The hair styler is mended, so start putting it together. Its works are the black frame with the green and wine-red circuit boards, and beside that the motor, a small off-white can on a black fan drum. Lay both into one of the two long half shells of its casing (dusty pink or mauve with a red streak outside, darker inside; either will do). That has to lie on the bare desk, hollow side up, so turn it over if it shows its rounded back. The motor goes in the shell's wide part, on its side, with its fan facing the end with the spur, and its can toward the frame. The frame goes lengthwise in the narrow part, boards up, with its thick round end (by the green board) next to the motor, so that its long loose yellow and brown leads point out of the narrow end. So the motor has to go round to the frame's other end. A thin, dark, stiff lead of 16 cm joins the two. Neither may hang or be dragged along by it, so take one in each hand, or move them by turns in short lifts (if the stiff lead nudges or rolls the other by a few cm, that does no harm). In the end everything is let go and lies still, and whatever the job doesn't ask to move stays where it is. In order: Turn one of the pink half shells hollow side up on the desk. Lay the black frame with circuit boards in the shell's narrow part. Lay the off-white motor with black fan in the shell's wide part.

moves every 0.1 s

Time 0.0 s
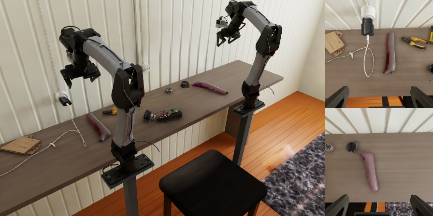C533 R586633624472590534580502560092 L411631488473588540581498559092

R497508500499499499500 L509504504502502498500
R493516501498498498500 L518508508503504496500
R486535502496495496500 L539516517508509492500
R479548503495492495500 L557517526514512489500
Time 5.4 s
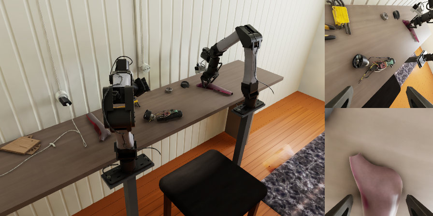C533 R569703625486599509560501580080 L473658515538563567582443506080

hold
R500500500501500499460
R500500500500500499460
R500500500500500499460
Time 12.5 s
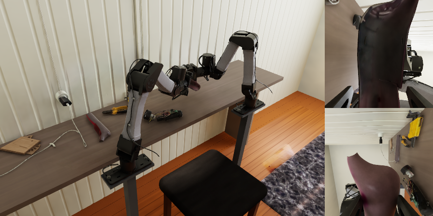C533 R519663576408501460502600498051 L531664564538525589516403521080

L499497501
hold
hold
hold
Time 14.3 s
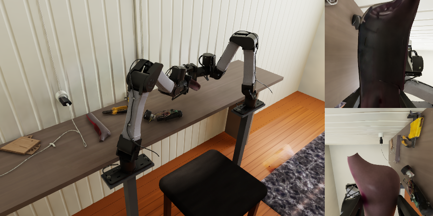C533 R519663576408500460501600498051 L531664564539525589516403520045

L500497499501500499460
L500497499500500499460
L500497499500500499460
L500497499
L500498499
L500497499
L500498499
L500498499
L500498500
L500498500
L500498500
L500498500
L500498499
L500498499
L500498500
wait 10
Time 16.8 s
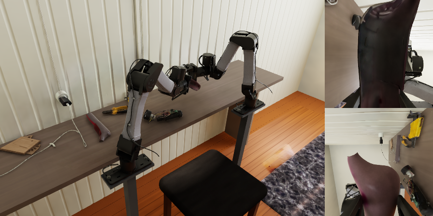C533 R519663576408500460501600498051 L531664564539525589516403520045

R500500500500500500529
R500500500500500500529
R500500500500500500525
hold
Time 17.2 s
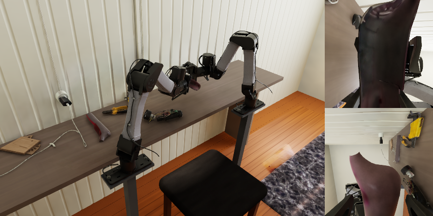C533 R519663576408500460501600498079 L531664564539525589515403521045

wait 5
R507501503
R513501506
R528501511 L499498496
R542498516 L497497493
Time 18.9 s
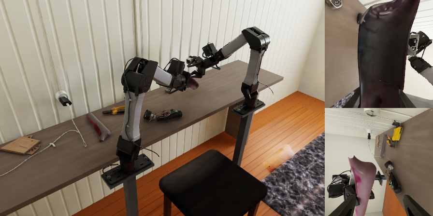C533 R533664593414521453511597522072 L530659561542539582533409526045

R545491495540451476500 L499541496475514533490
R550487494546448476500 L498555493473514536490
R555484492549445478500 L495569491472512539490
R559483491550444480500 L492573488472511540490
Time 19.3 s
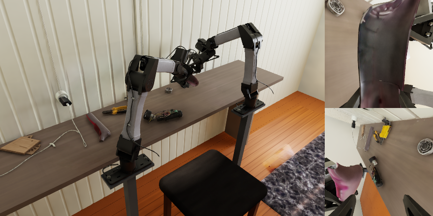C533 R533663599426545450515583553072 L531661564538560570560426531045

R561485490548445483500 L491568487474509541490
R560488489545448486500 L488561489478507541490
R554494489537456491500 L488557488481506542490
R545502490529466495500 L487556486483505543490
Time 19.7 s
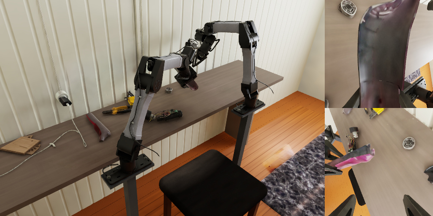C533 R543660602451575455491547588072 L532669565522578559581452533045

R535499494524473501500 L485556486486503544490
R527491498523478508500 L482554487488502544490
R521490496516484508500 L479555487490500540490
R515492497510489506500 L478555489491499536490
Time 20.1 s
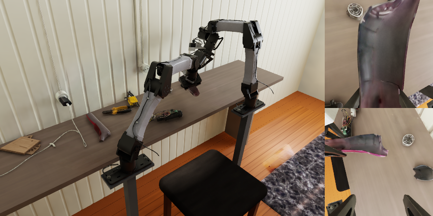C533 R550659602455581463469525592072 L533677565500584555593480531045

R509495498505494503500 L478560489492498528490
R506497496501497502500 L480563491493498521490
R506497495 L482562491494498515490
R506496494 L486562492495498512490
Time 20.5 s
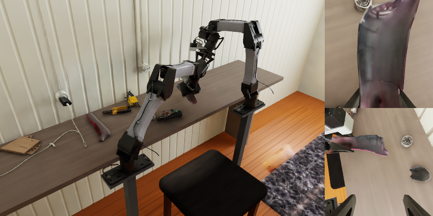C533 R550659603455582464464520591072 L530688563489585551595494531045

R506495494 L490552495497498510490
R505495494 L492542497498498508490
R504496494 L493539497498498508490
R503498494 L491540494496498509490
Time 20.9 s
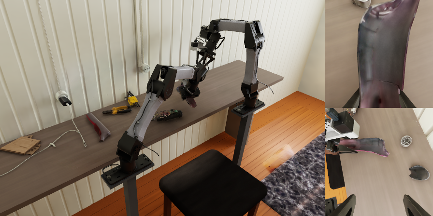C533 R551658603454582465464519592072 L530692564489584553595493531045

R502499495497500499500 L490539493496498510490
R501499496 L489539492495498510490
R500499497 L489539491494498510490
R499499498 L489538491494498510490
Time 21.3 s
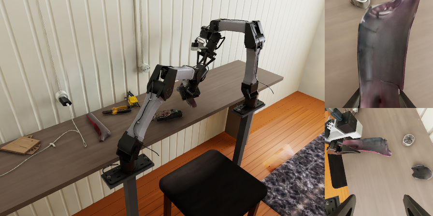C533 R552658602455582464465521591072 L530693564489584554595492531045

R499499499 L489537490494498510490
R498499500 L489536490494498510490
L489535490494498510490
L490532491495498509490
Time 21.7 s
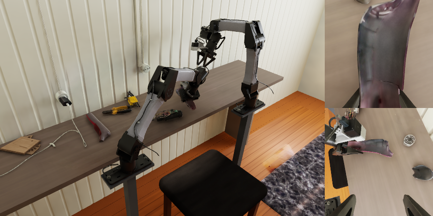C533 R552658602455581463465521591072 L529698564486584552595497531045

L492522491496498507490
L494509494498499504490
L497499497
L497497498
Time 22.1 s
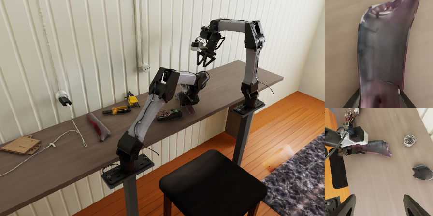C533 R552658602455581463465521591072 L528703562481585550595502532045

L498497498
L498497498
L499497499
L500497500
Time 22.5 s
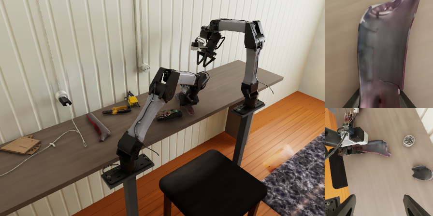C533 R552658602455581464465521591072 L527703561481585549595503532045

L500496500
L500496501
L501496501
L501496501
L501496501
L501496501
L501496501
L501496501
L501496501
L501497501
L501497501
L501497501
L501497501
L501497501500500499518
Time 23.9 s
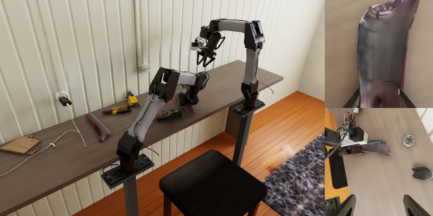C533 R552658602455581463465521591072 L527703561480585549595503532045

L501497501500500499518
L501497501500500499517
L501497501
L501497501
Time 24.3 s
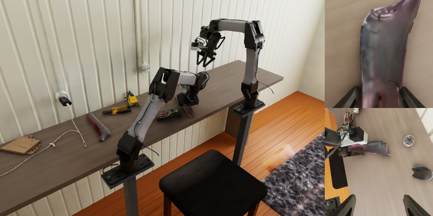C533 R552658602455581463465521591072 L527703561480585549595503532062

L502497501
L502497501
L502497501
L502489500
L503482498
L504464495
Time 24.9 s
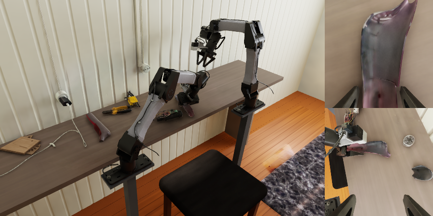C533 R552658602455581463465521591072 L528700562481585549595503532062

L504450492
L499449486500505500500
L494456480499511500500
L480478470498526502500
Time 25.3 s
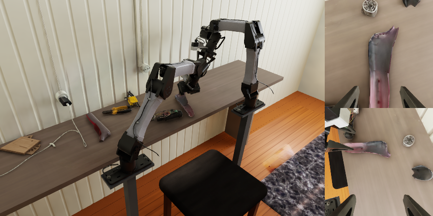C533 R552658602455581463465521591072 L527682559486584553596499528062

L470500464497539504500
L467513465498550503490
L470510479502555498489
L474505484505559496494
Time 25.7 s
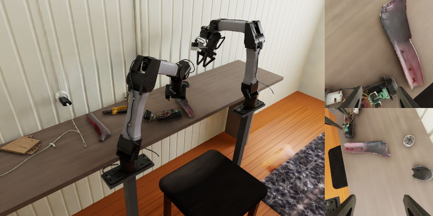C533 R552658602455581463465521591072 L511683543503588547599502489052

L478502482506562495500
L481502477506565495500
L480504472505566495500
L480506468505565495500
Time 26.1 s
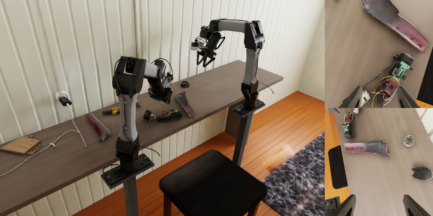C533 R552658602455581463465521591072 L498681537530587540581499441052

L479509462503564495500
L488512462500553496500
L496512465499541496500
L506510475499528496500
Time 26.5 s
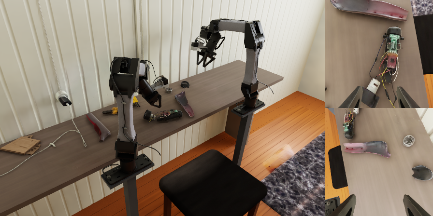C533 R552658602455581463465521591072 L491681530545586525549500413052

L508508484498518495500
L507508489498511495500
L506508493497507496500
L505508495497505496500
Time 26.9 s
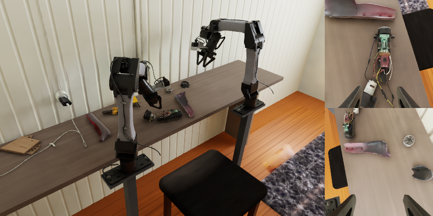C533 R552658602455581463465521591072 L492681528548585522540501408052

L504508495497504496500
L503508496497503496500
L502509497497502498500
L502509497497501499500
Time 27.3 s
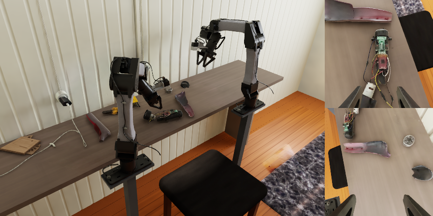C533 R552658602455581463465521591072 L493681527551583520537499407052

L501508497
L500504497
L500503498
L500503498
L500503498
L500503498
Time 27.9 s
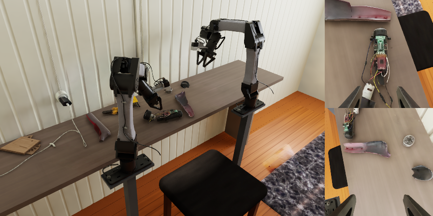C533 R552658602455581463465521591072 L493682527552583519537498407052

L500503498
hold
hold
hold
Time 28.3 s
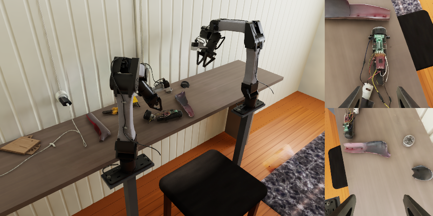C533 R552658602455581463465521591072 L493683526552584518537497407052

hold
L502505501
L505511502
L509521504
L514527509501500501500
L517527513503500501500
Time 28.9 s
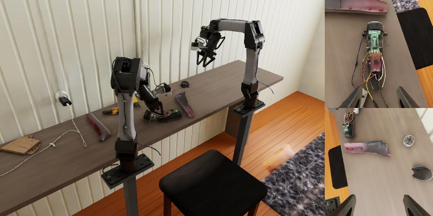C533 R552658602455581463465521591072 L495690525552584514536493407052

L518525516505500501500
L515521518506499501500
L514520519506498501500
L510514517506497501500
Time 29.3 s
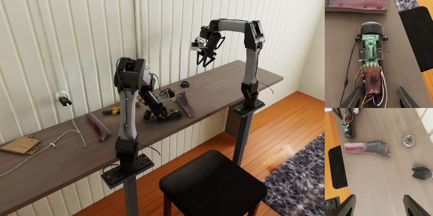C533 R552658602455581463465521591072 L500698526553584513534493406052

L506509515505497501500
L503503513505497501500
L502501512504498502500
L501500510504498502500
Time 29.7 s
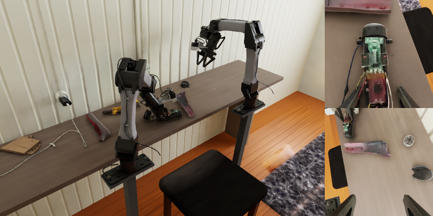C533 R552658602455581463465521591072 L501700528553584515535494407052

L501500509504499502500
L500499509504499502500
L500500509504499502500
L500500508503499502500
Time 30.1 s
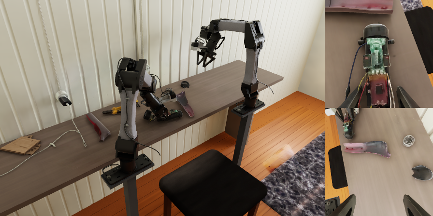C533 R552658602455581463465521591072 L501700529552584516536496407052

L500500506
L500499504
L500498503
L501497502
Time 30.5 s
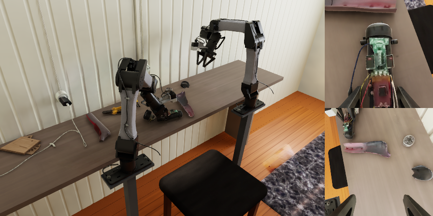C533 R552658602455581463465521591071 L501700529550585517536497407052

L501497502
L501497502
L501497502
L501497502
L501498502
L501498502
L501498501
hold
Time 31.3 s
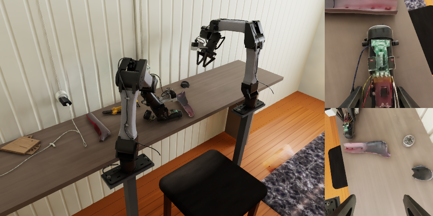C533 R552658602455581463465521591071 L501700530551584518536498407052

hold
hold
L500500499500500499460
L500500499500500499460
L500500499500500499464
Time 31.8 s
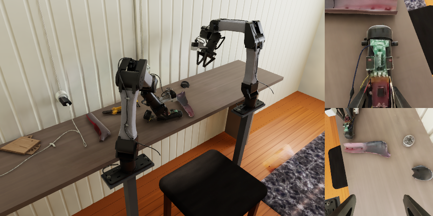C533 R552658602455581463465521591071 L501700530551584518536498407037

L500500499500500499464
L500500499500500499464
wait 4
R494502494 L498495498
R488504489 L496490498
R474510479498501500500 L497485495500495500490
